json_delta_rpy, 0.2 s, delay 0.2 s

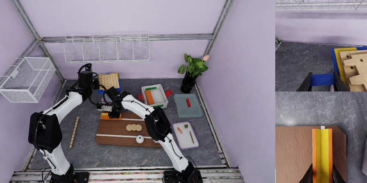R 356 109 62, 3 45 -89, 100 -7 0, 29. L 540 227 207, 87 10 -49, 9 -100 -4, 34. Camera -118 -63 881, 64 -1 -77, -2 -100 -1

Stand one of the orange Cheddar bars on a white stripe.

{"right": {"position": {"x": 0.3, "y": -0.1, "z": -1.2}, "grip": 0.00}, "left": {"grip": 0.00}}
